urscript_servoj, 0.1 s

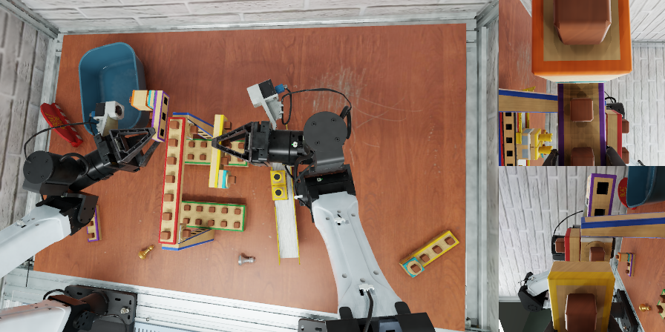R joints 13 113 64 45 -77 85, 397 -47 223, 1 100 -1, 1 -1 -100, 31. L joints -10 104 43 59 51 -89, 410 101 200, 50 -87 -3, 4 -1 100, 31. Camera 318 -181 696, 9 17 -98, 7 -98 -17
servoj([0.2253, 1.9670, 1.1191, 0.7887, -1.3405, 1.4918]) # right
rq_move(171) # right
servoj([-0.1664, 1.8221, 0.7565, 1.0253, 0.8830, -1.5616]) # left
rq_move(171) # left

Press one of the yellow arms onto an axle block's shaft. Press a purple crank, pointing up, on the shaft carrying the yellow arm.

servoj([0.2537, 2.0128, 1.1010, 0.8890, -1.3209, 1.5255]) # right
rq_move(255) # right
servoj([-0.1735, 1.8295, 0.7690, 1.0677, 0.8589, -1.5682]) # left
rq_move(255) # left
